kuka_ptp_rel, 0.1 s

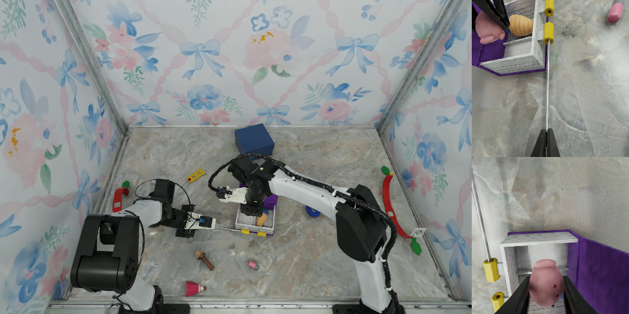R joints 48 120 100 -58 0 -33, 304 31 74, 12 15 -98, 98 -18 10, 32. L joints -3 90 40 -28 46 99, 258 170 40, 11 -73 -68, -94 15 -31, 3. Camera -119 70 881, 62 0 -78, 0 -100 0

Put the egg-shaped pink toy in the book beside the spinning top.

R: PTP_REL {A1 -0.09, A2 -0.30, A3 -2.76, A4 3.15, A5 -0.40, A6 -0.29}
R: GRIP(22.2)
L: GRIP(0.0)
